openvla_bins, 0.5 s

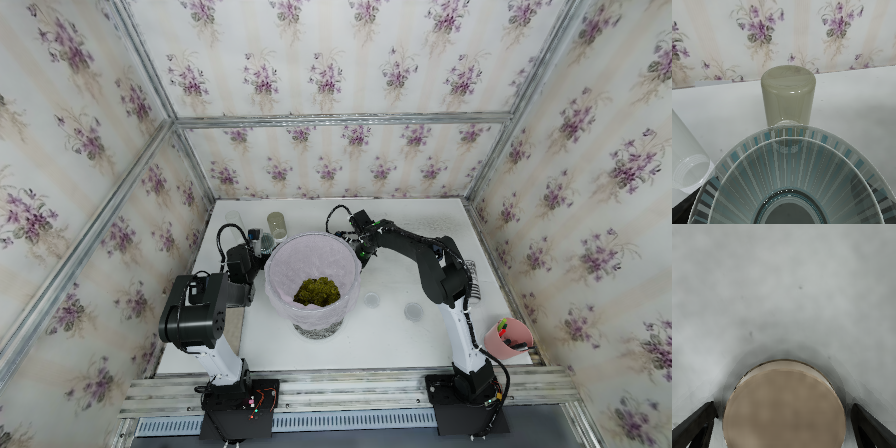R 67 138 1012, -29 49 82, 47 -67 57, 93. L -247 76 954, 15 -51 85, 99 13 -10, 92. Camera 878, 0 -64 -77

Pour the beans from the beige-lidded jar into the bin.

133 106 94 127 128 128 255 120 145 73 130 127 127 254
